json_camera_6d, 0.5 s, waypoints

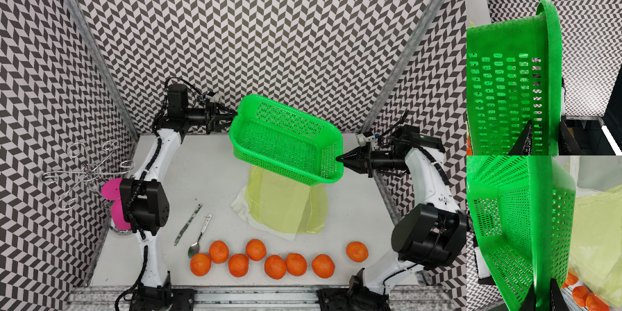R 345 16 777, -81 2 59, 45 65 61, 11. L 0 -123 780, 100 1 5, 4 -62 -78, 27. Camera 903, -1 -63 -78
{"right": {"position": [0.345, 0.016, 0.777], "rotation": [0.372, -0.758, 0.535, 0.454, 0.652, 0.608], "gripper": 0.011}, "left": {"position": [0.000, -0.123, 0.780], "rotation": [-0.024, -0.786, 0.618, 0.044, -0.619, -0.784], "gripper": 0.027}}

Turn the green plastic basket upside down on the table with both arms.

{"right": {"position": [0.345, 0.002, 0.776], "rotation": [0.326, -0.885, 0.332, 0.538, 0.462, 0.705], "gripper": 0.004}, "left": {"position": [0.003, -0.111, 0.775], "rotation": [0.013, -0.913, 0.407, 0.039, -0.406, -0.913], "gripper": 0.000}}
